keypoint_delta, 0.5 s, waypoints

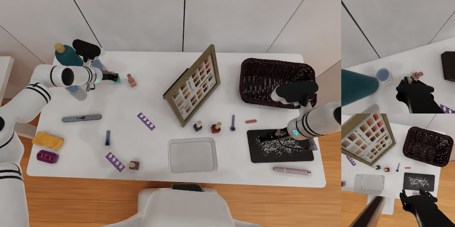R 305 649 125, -1 100 4, 99 0 16, 62. L -264 754 417, 17 86 48, 93 2 -36, 15. Camera 850, -3 95 31, 100 3 0

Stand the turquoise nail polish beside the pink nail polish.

L502532504525502489477503506
